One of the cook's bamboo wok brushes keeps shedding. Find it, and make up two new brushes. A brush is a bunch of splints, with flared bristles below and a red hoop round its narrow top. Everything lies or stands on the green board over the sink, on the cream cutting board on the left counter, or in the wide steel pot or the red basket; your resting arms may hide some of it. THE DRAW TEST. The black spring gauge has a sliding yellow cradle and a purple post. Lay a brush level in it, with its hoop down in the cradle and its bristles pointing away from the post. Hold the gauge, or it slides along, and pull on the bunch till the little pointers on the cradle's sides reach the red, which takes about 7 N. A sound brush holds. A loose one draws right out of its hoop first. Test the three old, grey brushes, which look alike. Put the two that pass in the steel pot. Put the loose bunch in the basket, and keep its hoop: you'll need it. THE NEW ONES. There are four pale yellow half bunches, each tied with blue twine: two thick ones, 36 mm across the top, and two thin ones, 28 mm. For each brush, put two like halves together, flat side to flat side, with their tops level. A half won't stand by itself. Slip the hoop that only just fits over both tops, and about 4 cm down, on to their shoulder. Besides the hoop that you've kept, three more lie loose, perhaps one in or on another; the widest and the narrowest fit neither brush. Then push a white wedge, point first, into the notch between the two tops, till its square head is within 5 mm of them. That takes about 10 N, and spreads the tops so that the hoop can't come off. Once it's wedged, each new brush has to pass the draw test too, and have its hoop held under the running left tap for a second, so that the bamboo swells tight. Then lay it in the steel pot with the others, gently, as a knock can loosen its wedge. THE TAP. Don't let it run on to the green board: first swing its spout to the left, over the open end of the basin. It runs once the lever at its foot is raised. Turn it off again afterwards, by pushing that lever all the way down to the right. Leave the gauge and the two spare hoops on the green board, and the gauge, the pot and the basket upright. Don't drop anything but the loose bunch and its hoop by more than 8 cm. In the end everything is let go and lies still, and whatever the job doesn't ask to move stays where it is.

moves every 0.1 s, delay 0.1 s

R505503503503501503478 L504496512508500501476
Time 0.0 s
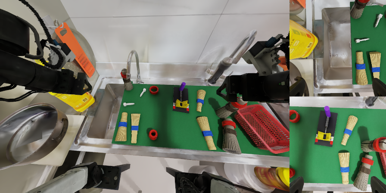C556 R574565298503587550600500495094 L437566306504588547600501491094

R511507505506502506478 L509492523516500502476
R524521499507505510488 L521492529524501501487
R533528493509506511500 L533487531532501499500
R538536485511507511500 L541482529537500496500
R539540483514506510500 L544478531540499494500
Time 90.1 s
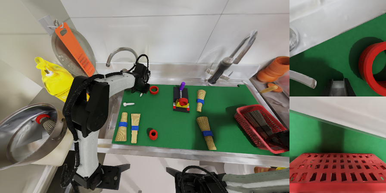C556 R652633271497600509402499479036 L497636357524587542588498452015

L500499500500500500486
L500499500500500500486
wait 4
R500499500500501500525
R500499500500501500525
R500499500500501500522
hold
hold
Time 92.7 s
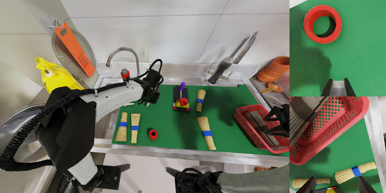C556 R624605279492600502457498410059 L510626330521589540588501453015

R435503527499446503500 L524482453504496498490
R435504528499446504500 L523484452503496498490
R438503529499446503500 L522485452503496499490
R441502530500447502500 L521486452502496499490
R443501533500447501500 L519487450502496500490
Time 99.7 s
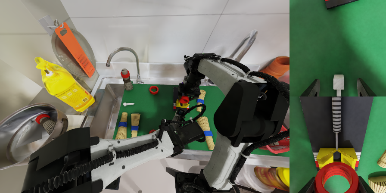C556 R559623327500600492598499481055 L534628286523585548590500456052

R547462526536502486490 L454446553522505478500
R561451526546503482490 L449455558525506479500
R577449515550507479490 L454459557529508479500
R584451507550509478490 L459455559532510478500
R581463501544511478490 L464452558535510479500
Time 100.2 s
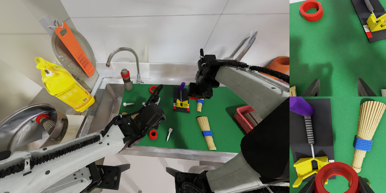C556 R572617327512597520597493476055 L511619303534569564591494459052

R576470500538513479490 L467447557537510481500
R572473512537515478490 L471443557539509483500
R572473522537518477490 L471443559541509485500
R573469535541522477490 L469454560539507488500
R575466543544525477490 L466461558537506490500
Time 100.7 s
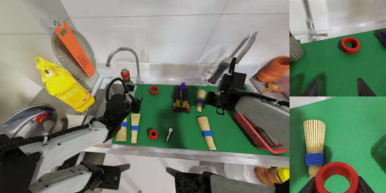C556 R600618321540579547587485452055 L486615329539538584592492461052

R572472542544527479490 L466465550536506492500
R568480535544528482490 L465464544536506494500
R554490524538523486490 L465471539532505496500
R542495517533518489490 L463480534527504499500
R527504508523511493490 L482477531522504500500
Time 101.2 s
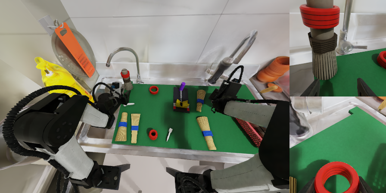C556 R620625332565553555568492427055 L465623347535517592594493465052

R517512501514507495490 L500471531518505501500
R513501499511505496490 L511464523517506502500
R513490500510504496490 L512467514514506502500
R512484500509504496490 L510478505510506502500
R512484499509504496490 L508482503508505502500
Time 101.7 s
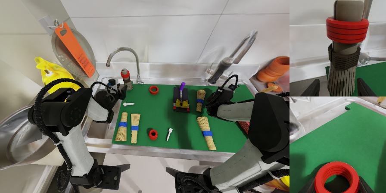C556 R622633333568548555564497424055 L461621355534508594594495467052

R512484499508504496490 L507482503508505502500
R512485499508503496490 L507482503508505502500
R510486500507503496490 L507483503507505502500
R507488501506502497490 L505487502506504501500
R503489503505501497490 L503492501503502500500
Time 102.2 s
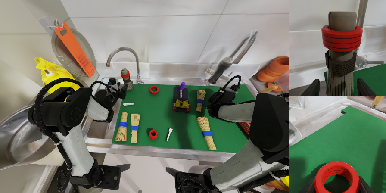C556 R624631332570545555562499422055 L462618356537504593593498463052

R501493502503500498490 L501496500
R500496501
hold
hold
hold
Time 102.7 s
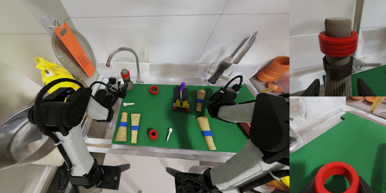C556 R625629333571541556562501421055 L463617356538502592592499462052

hold
R500503500 L502499507500500500520
R500505500 L505499513500500501520
R500508501500500500490 L507500517499500501511
R500510501 L508509517496500501500
R500511500 L505519512493499501500
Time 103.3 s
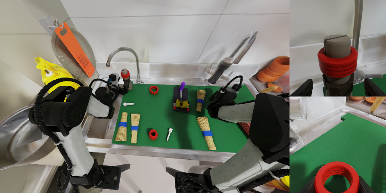C556 R625629333572541557562501421055 L464612359539496592592502461072

R499509500 L503524510492499501500
R499507500 L502525509491499501500
R500507500 L501522511492498501500
R499508500 L501520510492498501500
R499508500 L502521510492498501500
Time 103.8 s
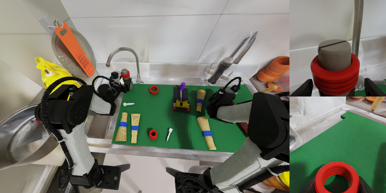C556 R625631333572541557562501421055 L467611364541496591591502459072

R499507500 L501522510492498501500
R499506499 L500522509492497501500
R499505499 L498522507492497501500
R499505499 L497522504492497501500
R499505500 L497521503493497501500
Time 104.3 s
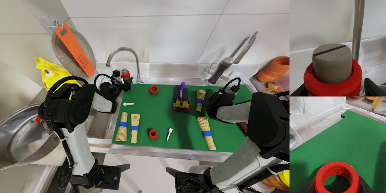C556 R625632333572541557562501421055 L468611366542496591591502458072

R500504500 L496521503493497501500
L496521503493497501500
L497518502494497501500
L498511501496498501500
L499504501
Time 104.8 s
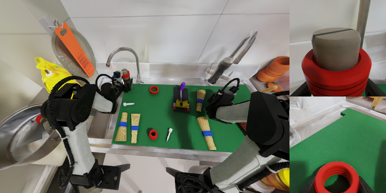C556 R625633333572542556562500421055 L468616367540501592592500460072

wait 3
L500498500
L500498500
L500498500
L501498500
hold
hold
L500499499500500500460
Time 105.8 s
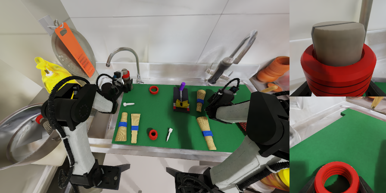C556 R625633333572541556562501421055 L467617367539503592592500461072

L500499499500500500460
L500499499500500500460
L500499499500500500460
L500499499500500500460
L500499499500500500460
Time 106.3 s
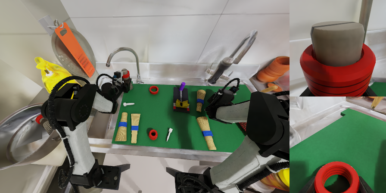C556 R625633333572541556562501421055 L467617367539503592592500461053

hold
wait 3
R500499501500500500520
R500499501500500500520
R500499500500500500518
hold
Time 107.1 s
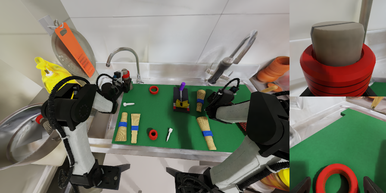C556 R625633333572541556562501421074 L467617367539503592592500461053

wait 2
R497491499 L500489500
R495482498500499501500 L499478501
R489469498499494502500 L507465497497501498490
R484456498498489503500 L514452492496502497490
R472457501497475504500 L531451478491505494490
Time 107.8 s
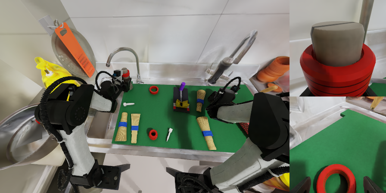C556 R624629332571542557562501422074 L468613367539506592592499461053

R461471501493463505500 L543459466484507492490
R452489498489455505500 L550477451476508490490
R446497495488451505500 L549491443470508490490
R441498497490449504500 L546503436465508492490
R439495498493448503500 L543509434462507493490
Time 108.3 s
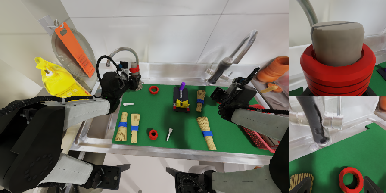C556 R614615334542546578588501452074 L488596351552519583585484450053

R439495500495447502500 L542514436460506494490
R440494501497447502500 L543517438458505495490
R444487507500447502500 L549515448457505497490
R447483512503447502500 L555505456457505497490
R448490517503447503500 L565499464457506497490
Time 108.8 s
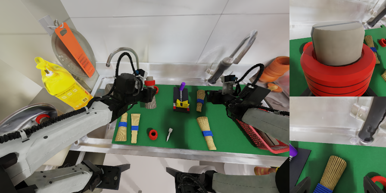C556 R598612337494550586600501507074 L509601326563552558578457454053

R446500517500448505500 L572507468455507499490
R442504517500449507500 L575521471452510501490
R438503517500450508500 L575526471452512501490
R434502513501453510500 L567527475455511500490
R434503508500458512500 L560526476459511499490
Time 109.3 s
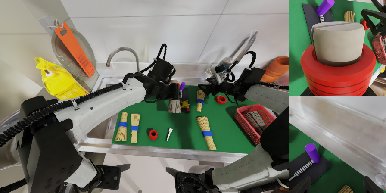C556 R585610352449547572581497559074 L540603319568571520573439470053

R445509503501468510500 L546526478466508499490
R455513504503476508500 L536525482473506498490
R462520498499484508500 L519528484480503500490
R466523496496490508500 L508530489486502500490
R474515493495493508500 L503520492491501500490
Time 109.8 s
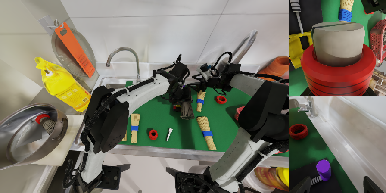C556 R572615358429544556560495580074 L556614316568573494572432483053

R480508493496495508500 L502513494493501499490
R485506492496496508500 L503510495493501498490
R486506491496496508500 L503509495494501498490
R486507491495496508500 L503509495494501498490
R486507490495496508500 L503509496494501498490
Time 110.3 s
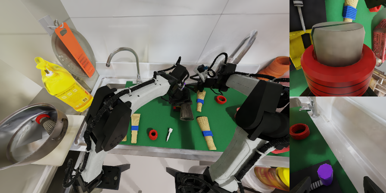C556 R569617359428544554557494582074 L556617315567574492572433485053

R487507491495496507500 L504507497495501498490
R489505492495497506500 L503505499497500498490
R493502494497498504500 L502501501
R497500496 L502498502
R499499498 L501497502
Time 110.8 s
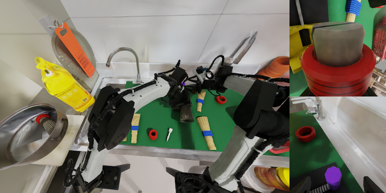C556 R565618357423540550555501584074 L556619313568572487572431489053

R500499499 L500498501
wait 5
L500498500
L500498501
L500498501
L500498501
L500498500
L500498501
L500498501
L500498501
R497505501501500499486 L500498501
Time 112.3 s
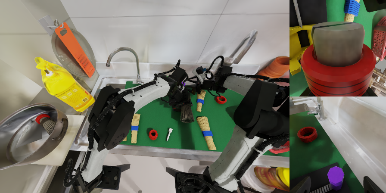C556 R565619357423540549554502584074 L557620313568572487571431488053

R494509502501500498486 L500498501
R494509503501499498492 L500498501
R494507507502500498500 L500498500
R496507509503500498500 L500498500
R498510509502501498500 L500498501
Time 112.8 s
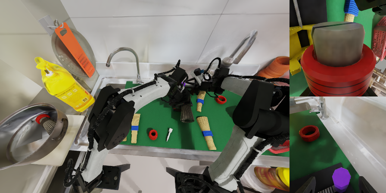C556 R563621356422540548553503585061 L557620313568572487571431488053

R498511508 L500498501
R498514507 L500498501
R497516507
R498516507
R499515506
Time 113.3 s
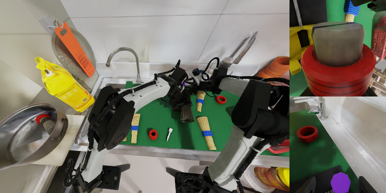C556 R561621357422540548553500585061 L557620313568572487571431488053

R500514505
R501513504
R501512504
R501512504
R501511503
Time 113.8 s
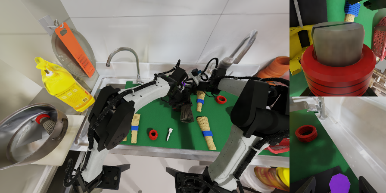C556 R561622358422540549553500585061 L557620313568572487571431488053

R500506503
R500501502
hold
hold
hold
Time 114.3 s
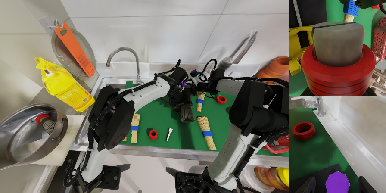C556 R561625358423541549554501584061 L557619313568572488571431488053

R501499500500500500460
R500499500500500500460
R500499500500500500460
R500499500500500500475
R500499500500500500475
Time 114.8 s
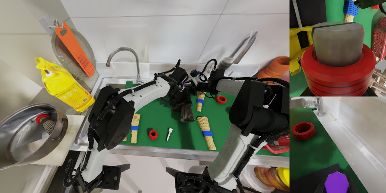C556 R561625358423541549554501584026 L557619313568572488571430488053

R500499500500500500475
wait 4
L499503500
L499506500
L499506500
L499509499
L499512499
L499513499501500500490
L499516499
L499519499
L500517501
L501517501
L501518501
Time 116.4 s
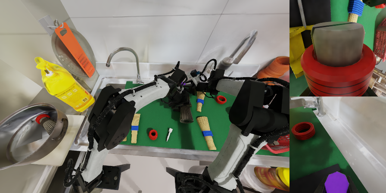C556 R561625358423541549554501584026 L556621313568572488571431489053

L500519501
L500521501
L500522501
L500523500
L500525500
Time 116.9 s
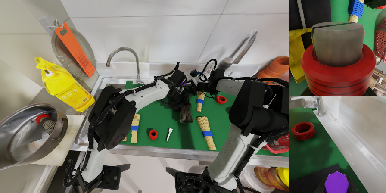C556 R561625358423541549554501584026 L556623313569572488571430488053

L500526500
L500526500
L499525499
L499524499
L499523499
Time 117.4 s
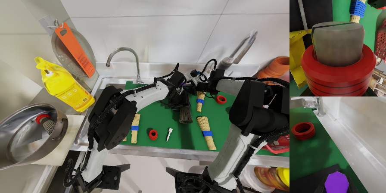C556 R561625358423541549554501584026 L556624313569571489570430487053

L499523500
L499523499
L499521499
L500517500
L500510500
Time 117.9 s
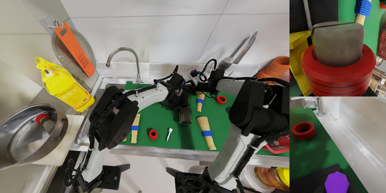C556 R561625358423541549554501584026 L556627313569572489570430487053

L500504500
hold
hold
hold
L498499492
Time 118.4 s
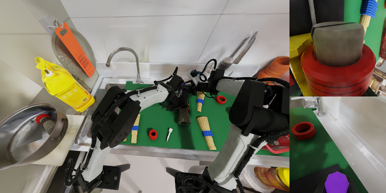C556 R561625358423541549554501584026 L556630313569572489571430488053

L497499484
L495500474496501502490
L493501464493503504490
L492502456489504506490
L491504449486506507490
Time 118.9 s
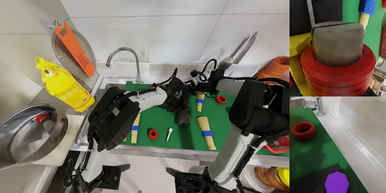C556 R561625358423541549554501584026 L556631312571570491569429485053

L492503452486506507490
L491504448484507507490
L491505444483507508490
L490506441482508508490
L490506440481508508490
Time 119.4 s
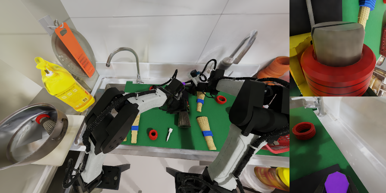C556 R561625358423541549554501584026 L556631309571570490569429485053

L490507439481508508490
L490507438480509509490
R502500502 L490508437480509509490
R502500502 L490508436479509509490
R502500502 L489509433478510510490
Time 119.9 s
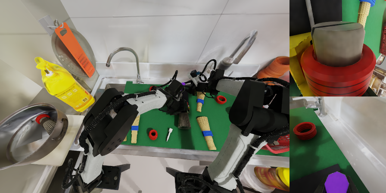C556 R561625358422541548553501585026 L556630308571570490569429485053

R502500502 L489509434478510510490
R502499503 L489509435479510510490
R502500503 L489509435479510510490
R502500503 L489509435479510510490
R502500503 L489509436479510510490
R503499503 L489509436479510510490
R503499503 L489509436479510510490
R502500503 L489509436479510510490
R503499503 L489509436479510510490
R503499503 L491506451482508508490
R503500503 L493504466486505507490
R503499503 L495503471488505506490
R503500503 L496501482490503506490
R503500504 L498499489492502505490
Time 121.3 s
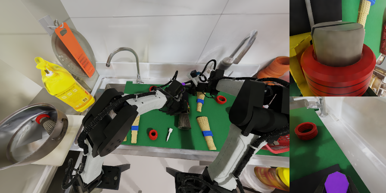C556 R560625357422541548553501585026 L556630307571570490569429485053

R503500504 L499498494493502504490
R504500504 L499498496494502503490
R503500504 L499497495494502502490
R503500504 L498498496495502502490
R503500504 L498498496495502503490
